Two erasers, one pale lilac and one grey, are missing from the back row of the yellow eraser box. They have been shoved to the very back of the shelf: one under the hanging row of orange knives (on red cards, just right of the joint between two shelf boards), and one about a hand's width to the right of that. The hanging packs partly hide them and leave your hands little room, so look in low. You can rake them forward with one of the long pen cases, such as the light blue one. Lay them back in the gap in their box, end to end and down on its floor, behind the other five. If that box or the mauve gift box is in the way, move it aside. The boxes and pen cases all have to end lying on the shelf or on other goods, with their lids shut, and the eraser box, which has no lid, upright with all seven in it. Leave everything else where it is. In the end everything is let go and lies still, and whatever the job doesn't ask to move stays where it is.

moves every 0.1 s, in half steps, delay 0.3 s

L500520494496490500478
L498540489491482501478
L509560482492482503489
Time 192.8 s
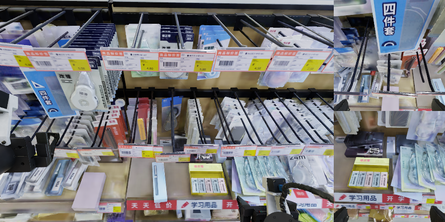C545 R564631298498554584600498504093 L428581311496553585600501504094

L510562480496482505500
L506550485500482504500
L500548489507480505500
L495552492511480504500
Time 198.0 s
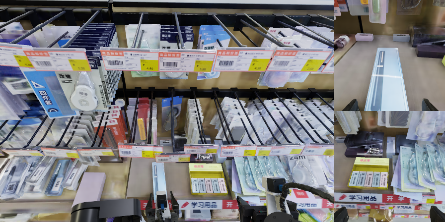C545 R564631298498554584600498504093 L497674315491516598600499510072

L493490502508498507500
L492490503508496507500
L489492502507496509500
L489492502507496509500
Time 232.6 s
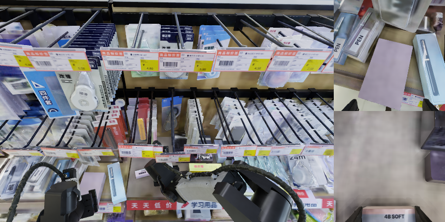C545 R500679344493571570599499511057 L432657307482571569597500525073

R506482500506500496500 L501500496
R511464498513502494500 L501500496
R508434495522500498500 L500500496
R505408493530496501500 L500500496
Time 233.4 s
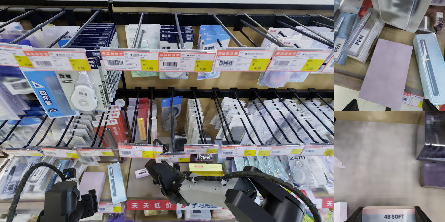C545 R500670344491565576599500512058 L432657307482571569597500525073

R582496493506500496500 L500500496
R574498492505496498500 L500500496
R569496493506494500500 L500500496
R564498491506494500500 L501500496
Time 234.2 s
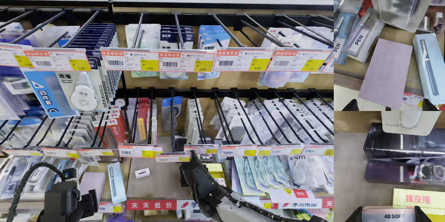C545 R527666341495559581600498508058 L432657307482571569597500525073

R552490499512494502500 L501500496
R555486502514498501500 L501500496
R537484504514496501500 L500500496
R523494501510494502500 L500500496
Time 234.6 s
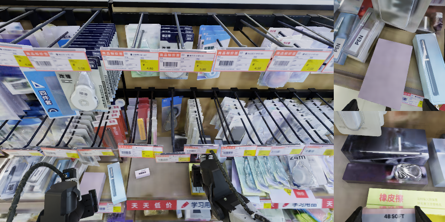C545 R539665341496556582600499505058 L432657307482571569597500525073

R516504498506496500500 L500500496
R515512495504498501500 L501500496
R510510495 L501500496
R511508498504500500500 L501500496
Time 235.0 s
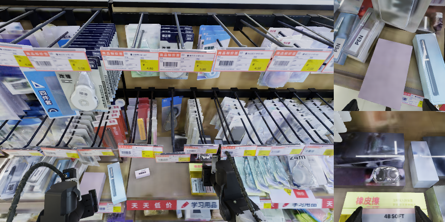C545 R548664341499554584600499502058 L432656307482570569597500525073

R510508497 L500500496
R510508497503500499500 L500500496
R511508498 L500500496
R510506497 L500500496
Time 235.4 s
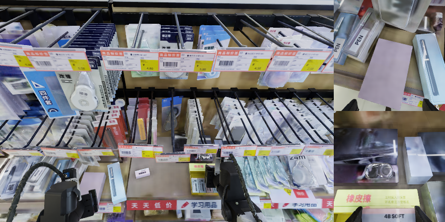C545 R550666341500554584600499500058 L432656307482570569597500525073

R503504497 L500500496
R499502497 L500500496
R494500498
R496500499 L501500496
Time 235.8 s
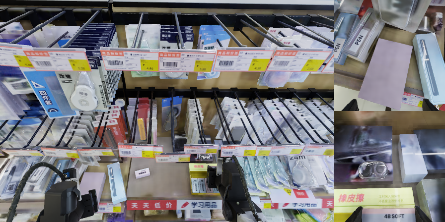C545 R553668341502555584600499498058 L432656307482570569597500525073

L501500496
L500500496
L500500496
L500500496
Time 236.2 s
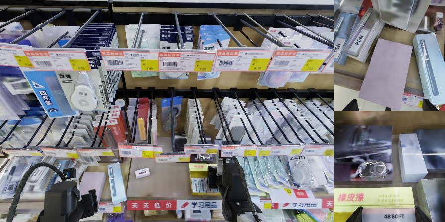C545 R553668341501555584600499499058 L432656307482570569597500525073

L501500496
R497494501 L500500496
R499492502 L500500496
R499494502 L500500496
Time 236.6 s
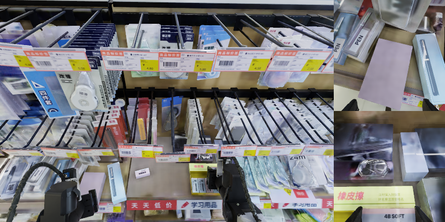C545 R553669340501555584600499500058 L432656307482570569597500525073

R499496502 L501500496
L501500496
L500500496
L500500496
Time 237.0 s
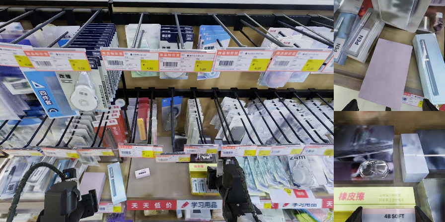C545 R553668340500554584600499500058 L432656307482570569597500525073

L500500496
R499496504504502501500 L501500496
R498494510508502501500 L500500496
R498512506504502501500 L500500496
R501532498497502501500 L500500496
R501542487491502501500 L501500496
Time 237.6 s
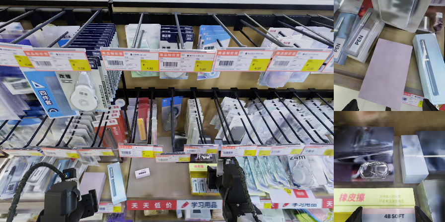C545 R553667341500552585600499500058 L432656307482570569597500525073

R500538483489500500500 L500500496
R501524487493500502500 L500500496
R500522483491500501500 L500500496
R499526476487500499500 L501500496
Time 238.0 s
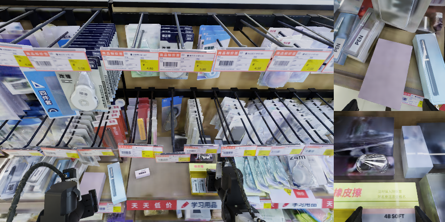C545 R553673340500555584600499500058 L432656307482570569597500525073

R497530469485500501500 L500500496
R498526478481500499500 L500500496
R501522487480502501500 L500500496
R501518496480502501500 L501500496
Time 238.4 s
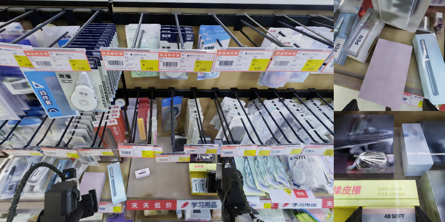C545 R553673339500555584600499500058 L432656307482570569597500525073

R501512503480502501500
R499508502483500500500 L500500496
R497504501487500501500 L500500496
R497502501491500501500 L500500496
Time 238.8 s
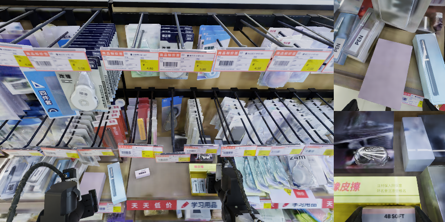C545 R553674338501558581600499500058 L432656307482570569597500525073

R497502501493500502500 L501500496
hold
L501500496
L500500496
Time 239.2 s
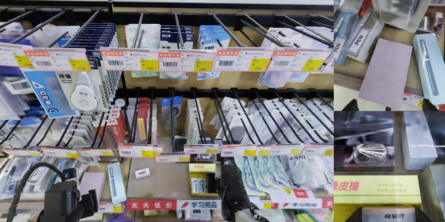C545 R553675338501562579600499500058 L432656307482570569597500525073

L500500496
L500500496
L500500496
L500500496
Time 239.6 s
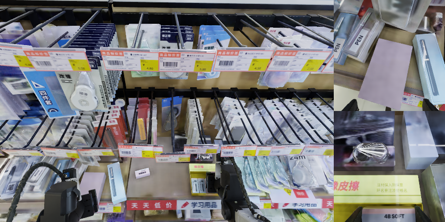C545 R553675339500563578600499500058 L432656307482570569597500525073

L500500496
L500502496
L500502496
R500500500500500500514 L500502496
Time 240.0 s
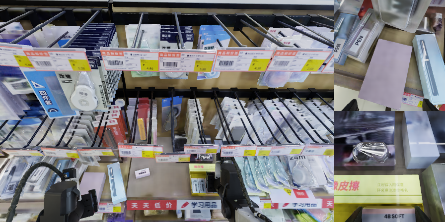C545 R552675339500564577600499500058 L432656307482570569597500525073

R500500500501500498507 L500502496
L500502496
L500502496
L500502496
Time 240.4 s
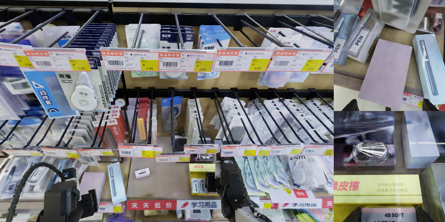C545 R552675339500564577600499500065 L432656307482570569597500525073

L500502496
hold
R507498492496506499500
R515496484492510499500
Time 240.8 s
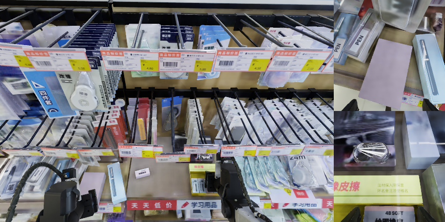C545 R552675339500564577600500500065 L432656307482571569597500525073

R504460495504514500500
R491426507519516501500
R460438510519508501500
R442468505510504502500
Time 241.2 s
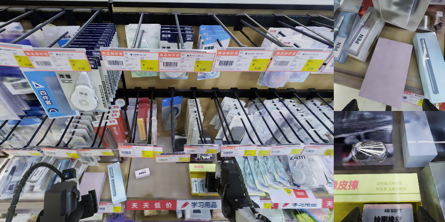C545 R553674338502564576600500498065 L432656306482571568597500525073

R432498499502500501500
R455504500
R455496506504504500500
R446484511508504501500
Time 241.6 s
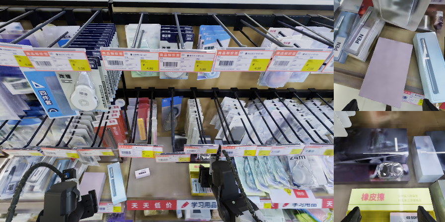C545 R543665340498557582600501501065 L432656306482571568597500525073

R426482514509498504500
R444484512509500504500
R448486512509502504500
R440486511508502501500
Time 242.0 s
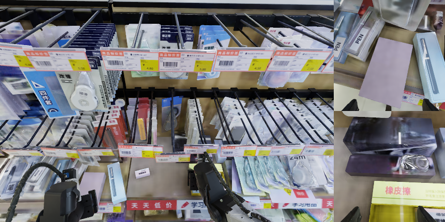C545 R532668338495560580600500506065 L432656306482571568597500525073

R423488511508498501500
R446488511507500503500
R449488510507502503500
R441490509506500500500
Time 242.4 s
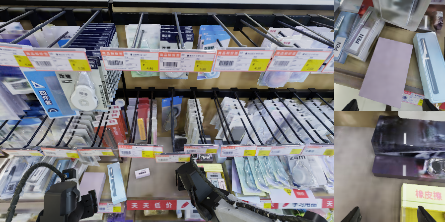C545 R520668339491560580599499512065 L432656306482571568597500525073

R420492507506496500500
R445492509506498500500
R450492508506500500500
R443492508506500500500
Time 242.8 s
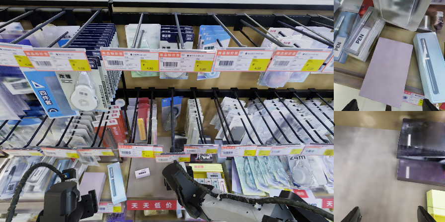C545 R509668339487559580599499516065 L432656306482571568597500525073

R421496506506496500500
R447496505
R451500505504498500500
R455500504503498499500
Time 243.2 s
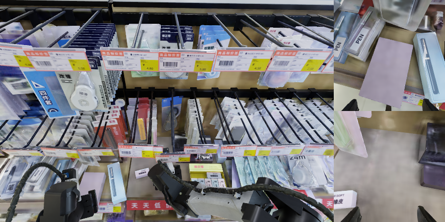C545 R497668340484558580598499521065 L432656306482571568597500525073

R445502502501496498500
R451504500500496500500
R463506501
R481508499
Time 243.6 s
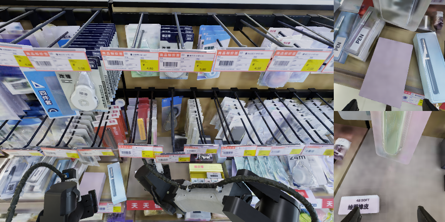C545 R487668340480558579597499525065 L432656306482571568597500525073

R489512502498502495500
R494516504498502495500
R494520504497502492500
R497524503495502492500
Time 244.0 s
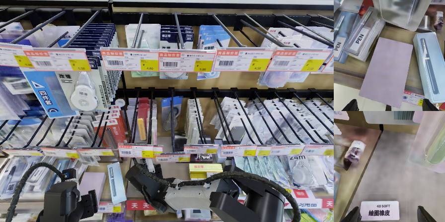C545 R480668340477558578596501528065 L432656306482571568597500525073

R495522502496502494500
R495520502496500494500
R495522502494500493500
R497516501496500494500
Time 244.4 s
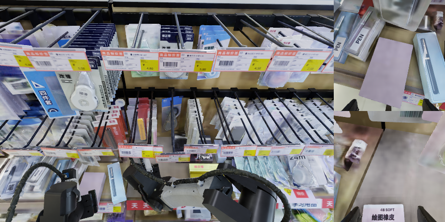C545 R478670341478559578596500527065 L432656306482571568597500525073

R501512498
R506512496
R506512496
R506512496
